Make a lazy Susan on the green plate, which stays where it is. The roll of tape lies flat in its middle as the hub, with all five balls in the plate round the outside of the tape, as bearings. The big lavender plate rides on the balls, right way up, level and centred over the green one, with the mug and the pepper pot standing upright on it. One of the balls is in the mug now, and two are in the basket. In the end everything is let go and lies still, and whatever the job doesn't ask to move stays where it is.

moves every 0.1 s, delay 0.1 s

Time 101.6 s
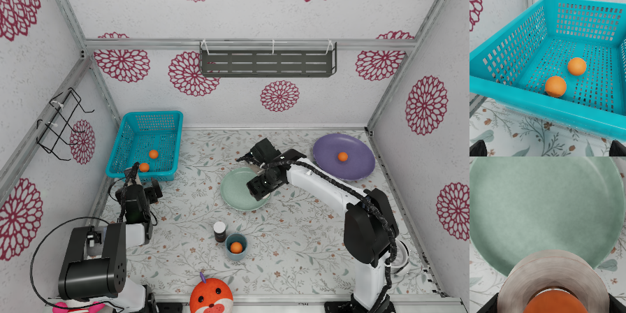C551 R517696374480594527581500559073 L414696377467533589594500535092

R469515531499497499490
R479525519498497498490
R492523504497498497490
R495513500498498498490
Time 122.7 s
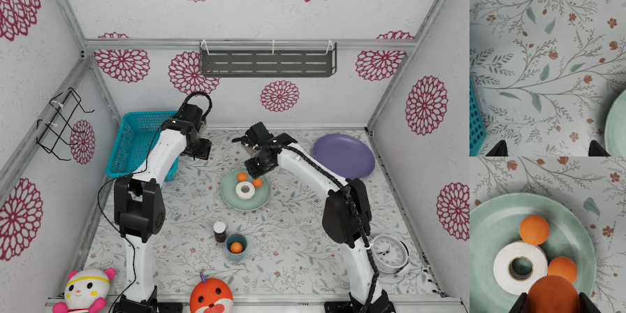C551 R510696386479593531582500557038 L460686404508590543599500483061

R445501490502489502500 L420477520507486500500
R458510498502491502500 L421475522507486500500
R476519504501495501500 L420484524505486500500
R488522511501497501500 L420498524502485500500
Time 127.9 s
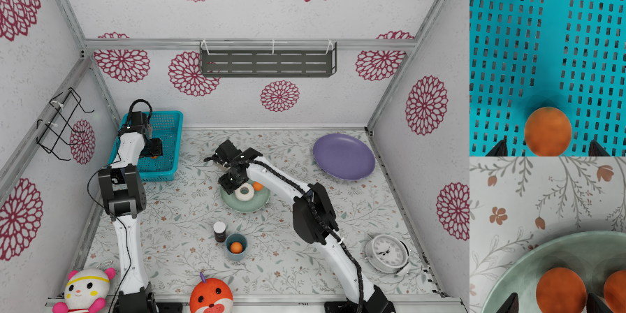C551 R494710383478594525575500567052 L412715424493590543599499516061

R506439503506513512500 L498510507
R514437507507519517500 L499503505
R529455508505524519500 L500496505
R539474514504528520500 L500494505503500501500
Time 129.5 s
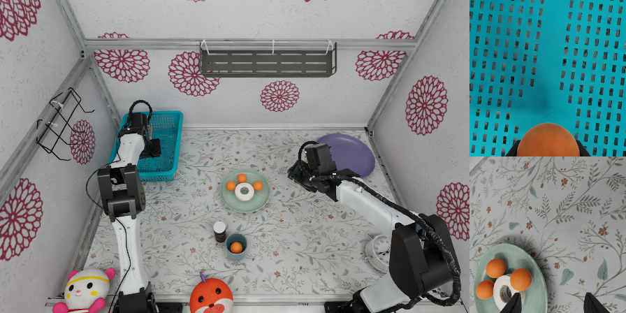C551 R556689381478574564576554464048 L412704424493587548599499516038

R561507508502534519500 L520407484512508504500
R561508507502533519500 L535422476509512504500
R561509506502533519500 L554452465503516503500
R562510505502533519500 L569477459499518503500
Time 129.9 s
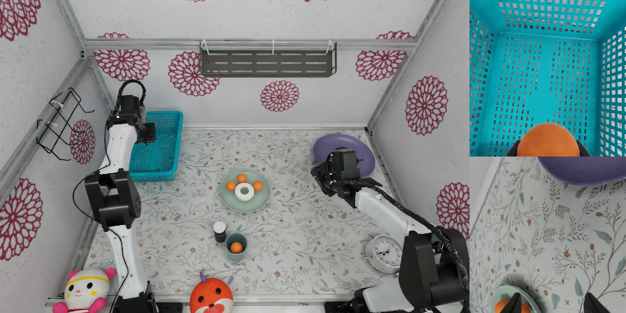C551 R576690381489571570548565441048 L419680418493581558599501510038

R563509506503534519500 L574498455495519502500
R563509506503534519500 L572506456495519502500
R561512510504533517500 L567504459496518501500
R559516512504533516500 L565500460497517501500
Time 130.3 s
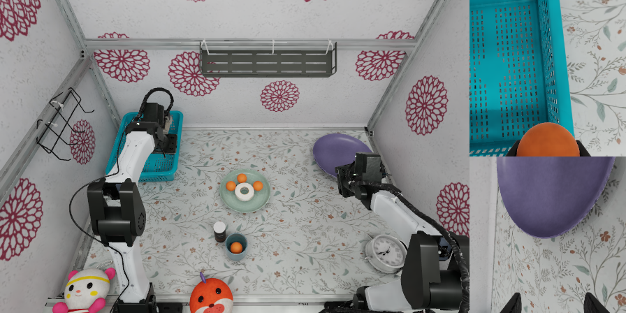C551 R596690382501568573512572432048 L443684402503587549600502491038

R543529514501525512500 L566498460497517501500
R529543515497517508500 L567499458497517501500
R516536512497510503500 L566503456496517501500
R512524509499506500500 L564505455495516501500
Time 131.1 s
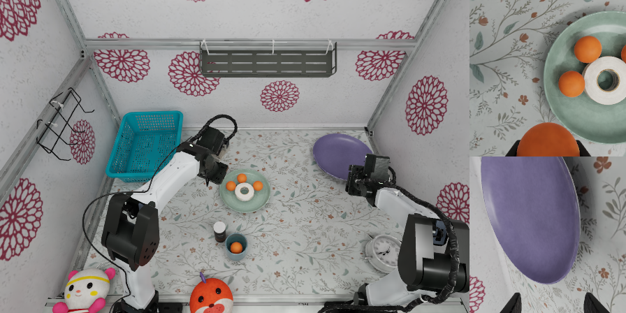C551 R605697386508569572489572432048 L489690376518591536588501453038

R509512502499503498500 L545523475498511499500
R506510500 L534534489500508499500
R503507499 L518546499499505500500
R501504498 L508552504498503500500
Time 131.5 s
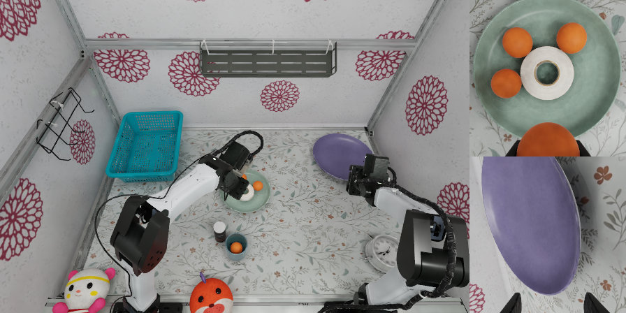C551 R607700387511569572489572432048 L502698369522592532582500443038

R500503498 L503544503498502501500
R500503498 L502532502
R500502499 L502523501499501500500
L501521499498501501500
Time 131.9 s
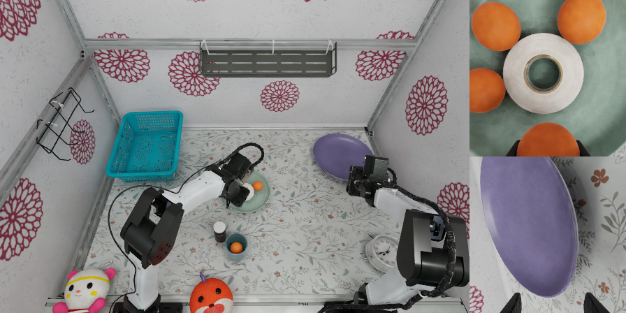C551 R607700386512569571489572432048 L502709369521593531582500443038

L500518498
L499514497
L499510496
L499507497
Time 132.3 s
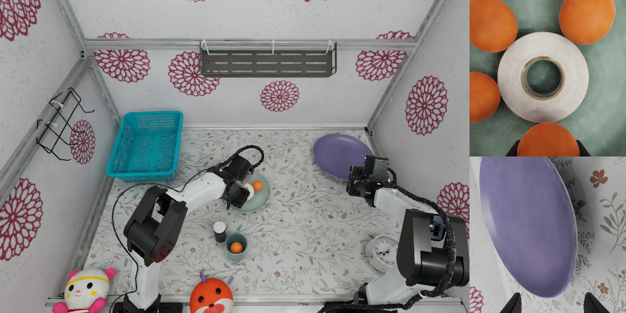C551 R608700386512569571489572432048 L502712370521593530582500443038

L499507496
L499507496
L499507496
L499506497
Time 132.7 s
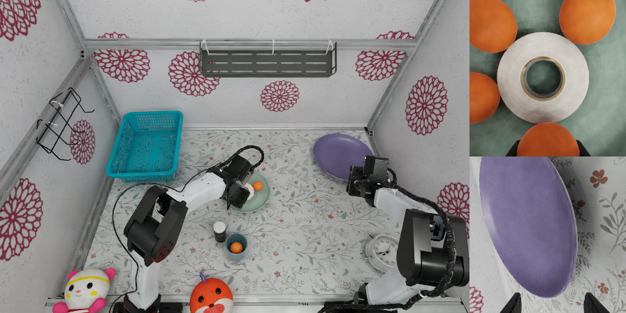C551 R608700386512569571489572432048 L502713369521593530582500443038

L499504497
L499501498
hold
hold
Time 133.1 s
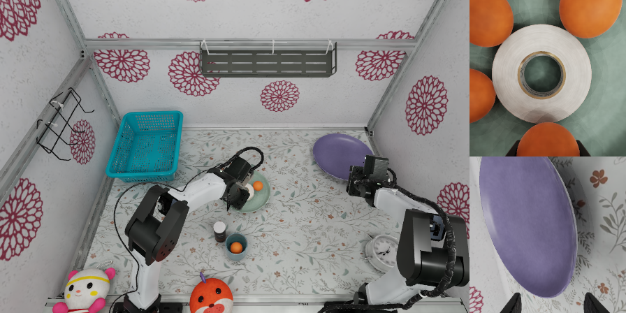C551 R608700386512569571489572432048 L502714369520594528582500442038

hold
L500502499
L500505500
L500505500
L500503501
L501502502
L501501502
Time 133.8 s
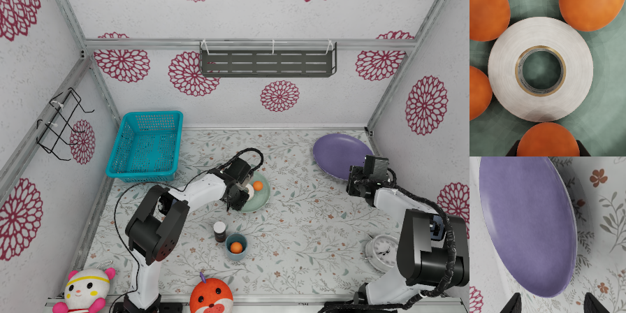C551 R607700386511569571489572432048 L502715368520594527582500442038

L501500502
L501500502
L501500502501500499514
L501500501501500499514
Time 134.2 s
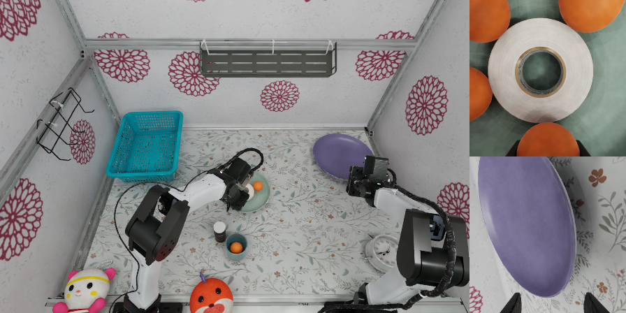C551 R607701386511570571489572431048 L502715368520594528582500442041

L501501501501500500510
hold
hold
hold
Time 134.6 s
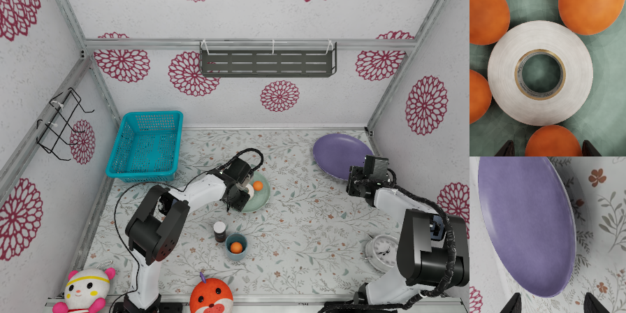C551 R607701386511570571489572431048 L502715369521594529582500442051

L496492496498500501500
L492485491496499503500
L491469489497498502500
L492452491500496501500
L494433487507492497500
L495420481512487495500
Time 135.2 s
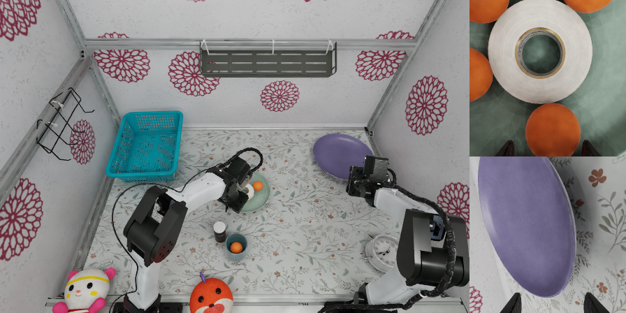C551 R607701386511570571489572431048 L500709365518595526582500443051

L492430462515482493500
L489450444515480494500
L482474431512478496500
L481481433513476495500
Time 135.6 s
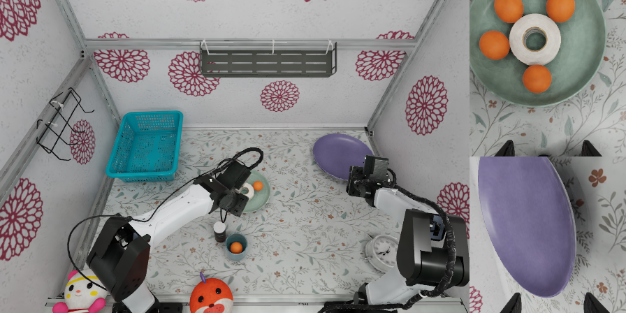C551 R607701386511570571489572431048 L499692348520589540588502453051

L480481437515474494540
L478479438516473493540
L482480443516475491522
L483482447516476490500
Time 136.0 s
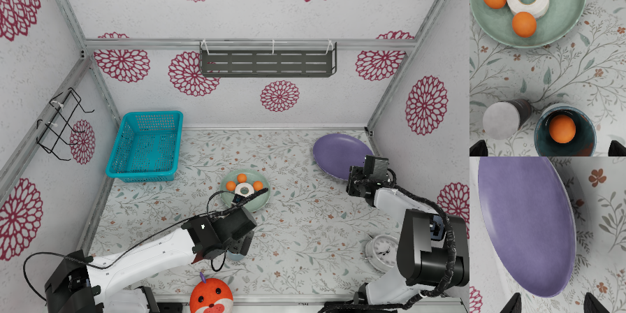C551 R607701386511570571489572431048 L498688323520582554593501464091

L490499457515480490500
L496513465514483491500
L492526487510488497500
L489529504507492502500
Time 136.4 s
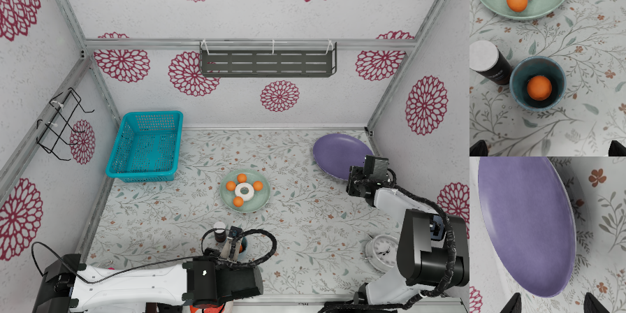C551 R607701386511570571489572431048 L499693307520576562596499470091

L490516513506493501500
L495503511505495499500
L498495509505496498500
L496494509505496499500
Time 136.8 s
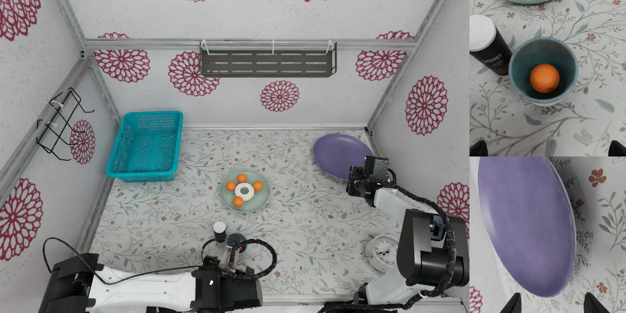C551 R607701386511570571489572431048 L498698308518576563596500473091

L494495508505496500500
L493495508505496501500
L493496507504497501500
L494497505502497501500
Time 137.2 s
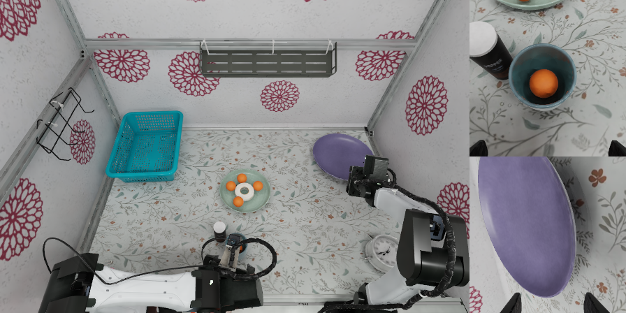C551 R607701386511570571489572431048 L498697309517573566597500475091

L495499502
L496500500
L498500499
hold
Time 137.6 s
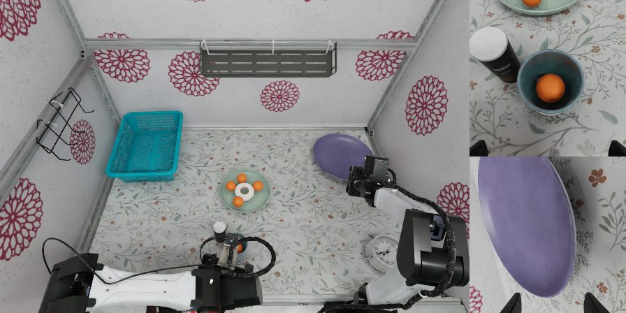C551 R607701386511570571489572431048 L496697310515573567597501477091

hold
hold
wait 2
L499499503503491499500
L497498506505481498500
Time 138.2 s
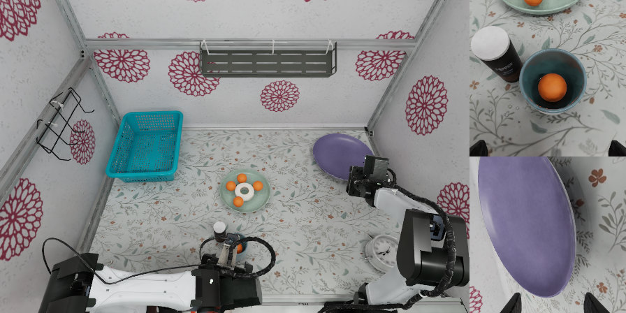C551 R607701386511570571489572431048 L496697310514573567598501479091

L501498508507475499500
L506496507509473498500
L508496506509473498500
L507496506509473499500
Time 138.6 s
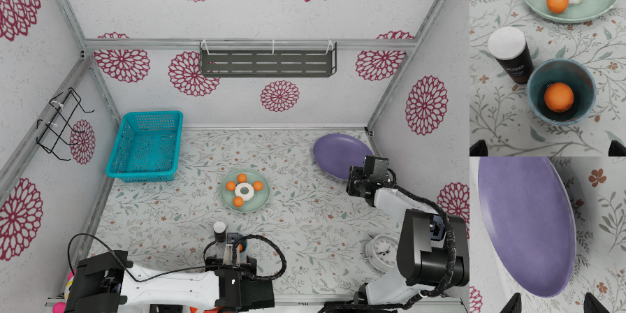C551 R607701386511570571489572431048 L499698312497568573600501504091

L511500508508476499500
L515504510508479499500
L511515518506487500500
L507524527504494500500
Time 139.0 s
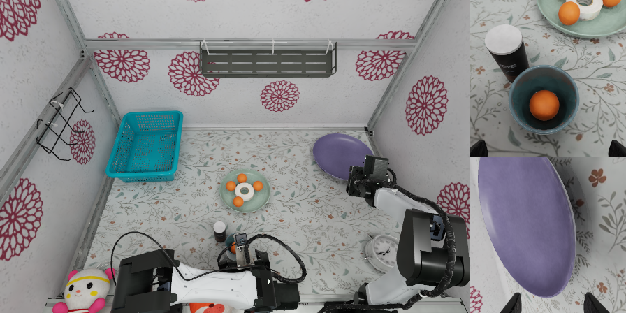C551 R607701386511570571489572431048 L506700315484564575597497524091

L496527531502498501500
L493530531501500502500
L489527523500501505500
L488523517500501507500
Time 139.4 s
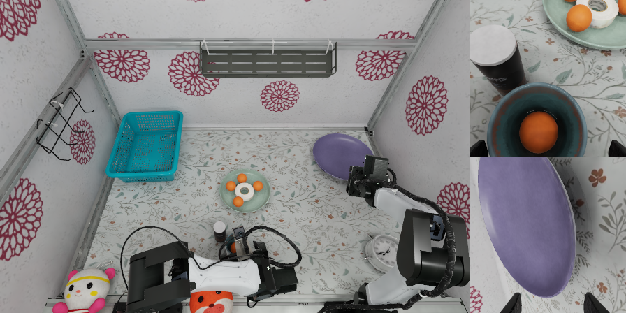C551 R607701386511570571489572431048 L502707324480563575595495530091

L492515510500501506500
L495510505500502506500
L497506503500502505500
L496506502500502505500
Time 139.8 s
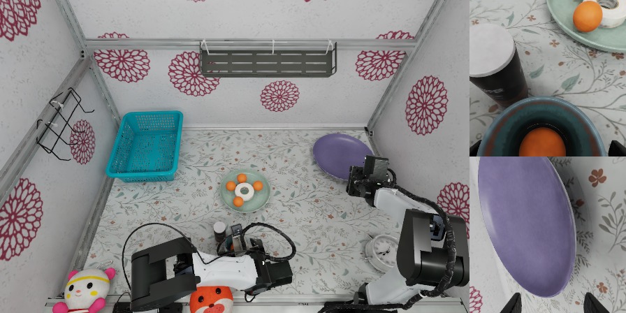C551 R607701386511570571489572431048 L501710326480563575595496530091

L495506502500501505500
L495505501500501506500
L496504501500501505472
L497502501500501504472
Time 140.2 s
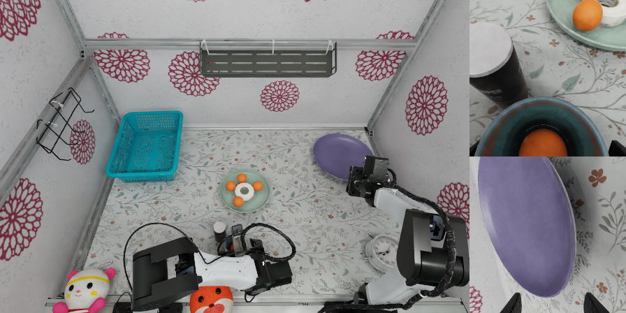C551 R607701386511570571489572431048 L501711326478562575596499529079

L498500501500500502484
L498500500500500501491
L498500500500500501491
L498500500500500501491
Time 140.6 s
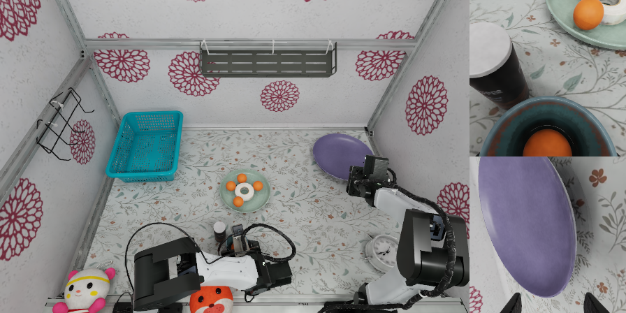C551 R607701386511570571489572431048 L501711327478562575596500528072

L494489499499501505490
L489479498498501508490
L489460498496505511490
L494441498496508511490
L506422501495515508490
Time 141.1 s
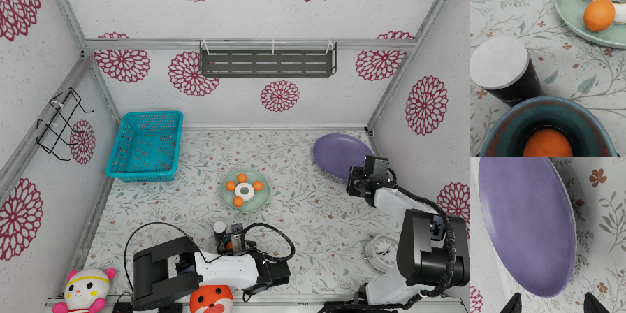C551 R607700386511570571489572431048 L497705326473561574596513525072

L511414502494519507490
L514427509493526509490
L516442514492531511490
L516465518492534513490
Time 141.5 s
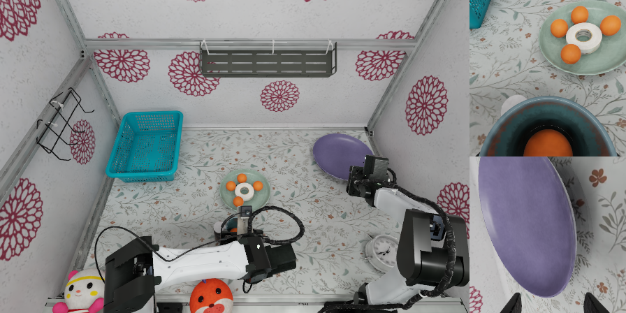C551 R607700386511570571489572431048 L500683330482563576597522504072

L520477521492535511490
L523485522492536509490
L522491521492537508490
L521495521493537509490
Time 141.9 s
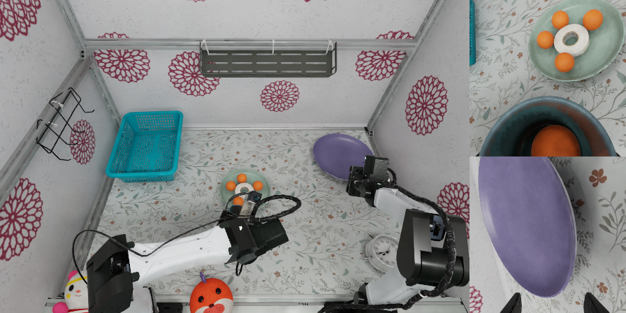C551 R607700386511570571489572431048 L500682337491569571588539473072

L523494520493537508490
L525492521494537506490
L525491522494537505490
L525491523494537505490
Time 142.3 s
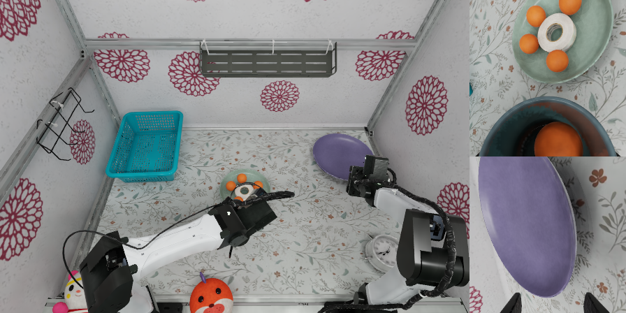C551 R607700386511570571489572431048 L499685344497577563567548444072

L526492524494537505490
L529491525495537505490
L531488527495537504490
L531485527496537503490
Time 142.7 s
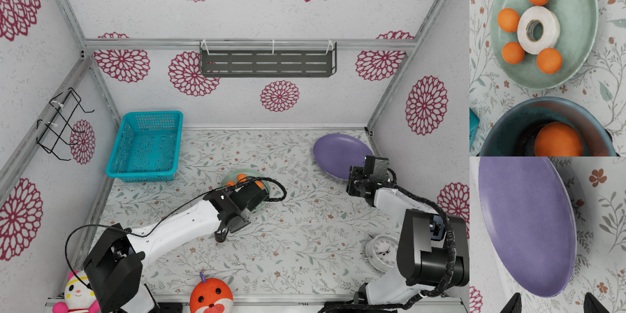C551 R607700386511570571489572431048 L498690350501585552538548421072

L529485527496536504490
L526487525495536505490
L524488525494536505490
L522489524494536506490
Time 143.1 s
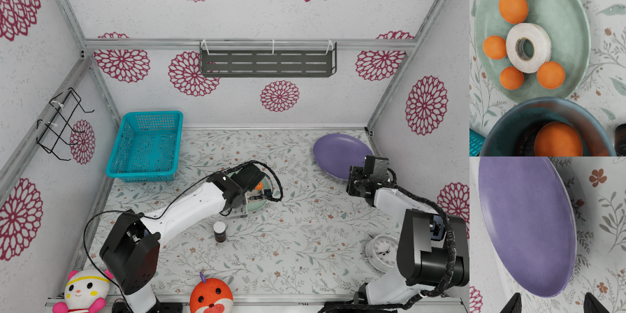C551 R607700386511570571489572431048 L499692358502591542506542409072

L520489524494535506490
L520489523493535506490
L519490523493535506490
L517490522492535507490
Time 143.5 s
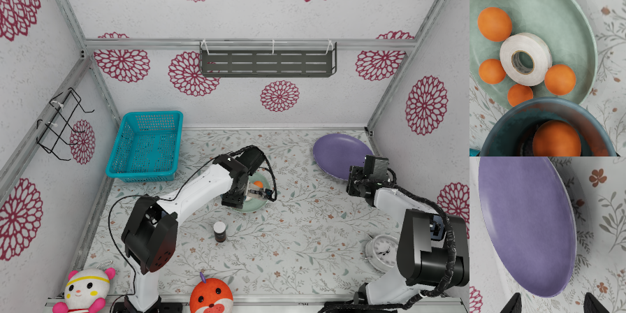C551 R607700386511570571489572431048 L500694367500595531472530409072

L515491520491534508490
L515491519491533507490
L514492518491531507490
L517491521495524502490
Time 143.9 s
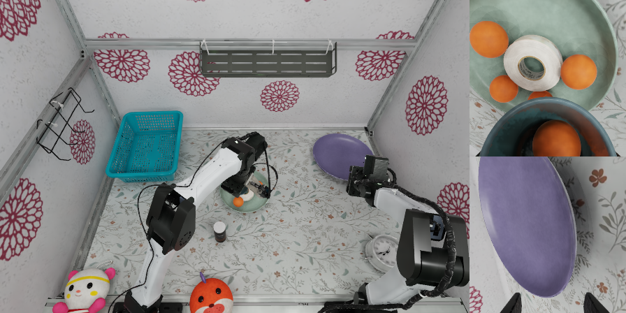C551 R607700386511570571489572431048 L502695376493597522443515419072

L522489524500517497490
L519488514501510494490
L516486506501506493490
L513486499501503493490
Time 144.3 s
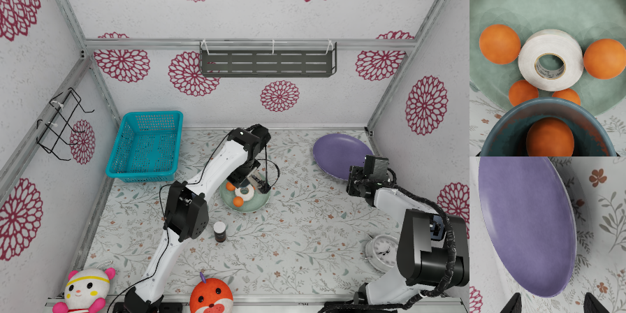C551 R607700386511570571489572431048 L504696382492597521432510427072

L514486500501502492490
L515487501502501491490
L516486502502501491490
L515488503502500491490
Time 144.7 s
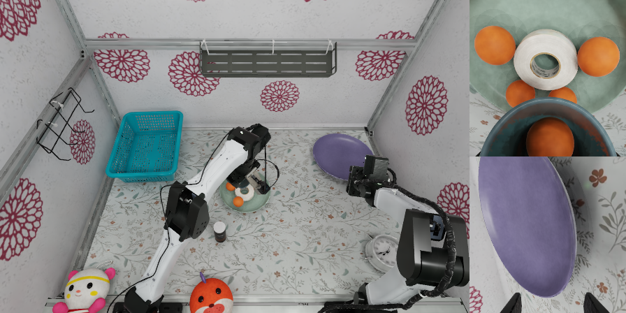C551 R607700386511570571489572431048 L504695381493598520431510428072

L513489503503500493490
L508496501501500496490
L504499500
L503498500
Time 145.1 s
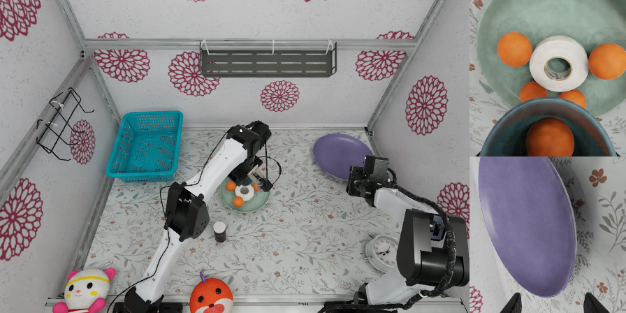C551 R607700386511570571489572431048 L506693382498598521432514429072

L502498500
hold
hold
L504502508512498504490
L506505517522496508490
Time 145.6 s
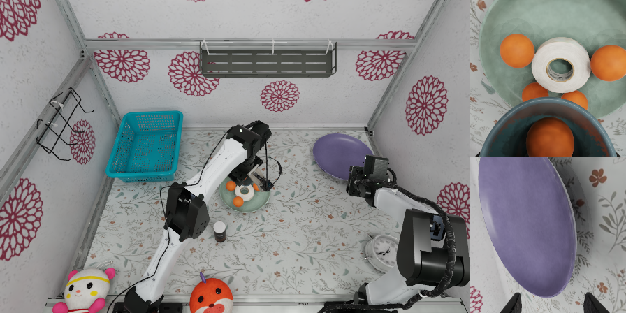C551 R607700386511570571489572431048 L507694382498597522432515428072

L506510511526496513490
L509504508530496514490
L507499504529497514490
L503497504527497514490
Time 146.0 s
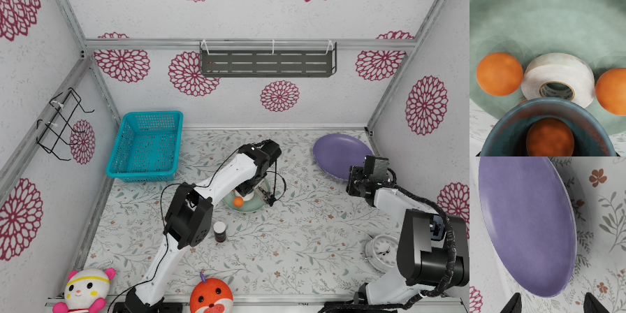C551 R607700386511570571489572431048 L510705379483591538429515432072

L500493505525497514490
L497491505523497514490
L494488505521497513490
L493489504519497512490
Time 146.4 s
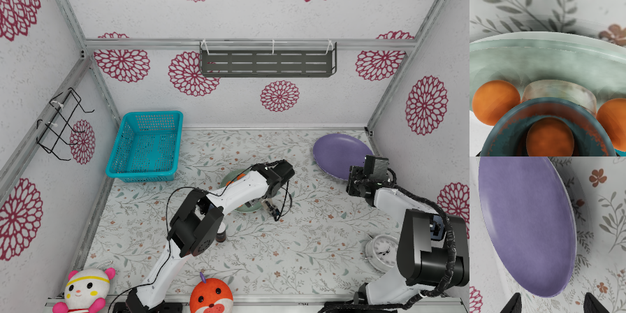C551 R607700386511570571489572431048 L513708377473581553425517436072

L493488503516497511490
L493488503514498510490
L493487503514498511490
L492488503514498511490
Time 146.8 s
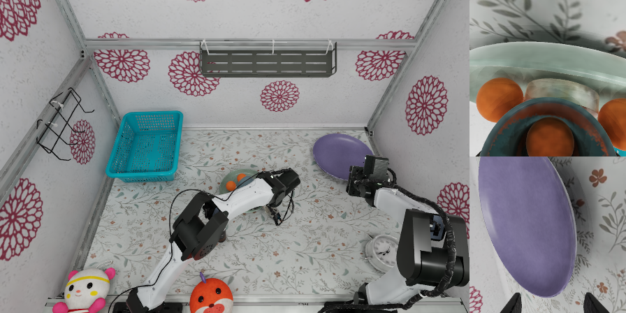C551 R607700386511570571489572431048 L513707376469574560424519438072

L491488502514497512490
L492490502514498512490
L493493501512498512490
L493497500511498512490
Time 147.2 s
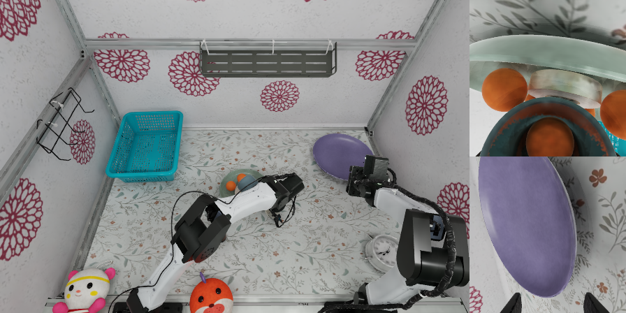C551 R607700386511570571489572431048 L514705375465567566423520439072

L492499501508498510490
L491501502507498509490
L489501503505498509490
L489501503505498509490
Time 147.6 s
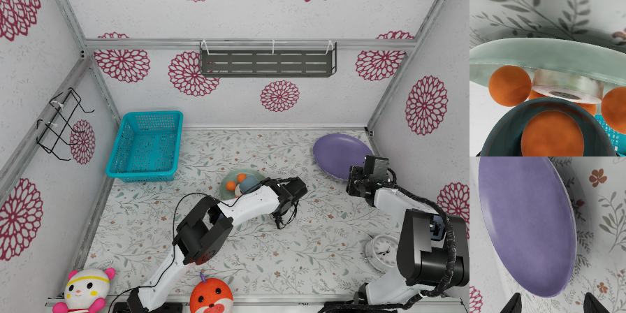C551 R607700386511570571489572431048 L515704375465564568422521440072

L489502503505498508490
L490502503505498508490
L491502502504498507490
L493501502503499506490
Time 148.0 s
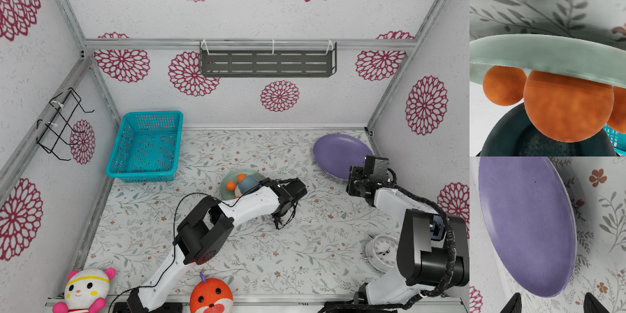C551 R607700386511570571489572431048 L514705375461560570422519440072

L495498501502499504490
L497497500
L499498500
hold
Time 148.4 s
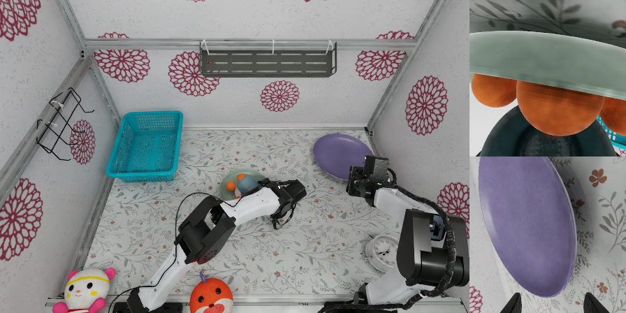C551 R607700386511569571489572431048 L512705376459557571422518440072

hold
hold
hold
L502498501
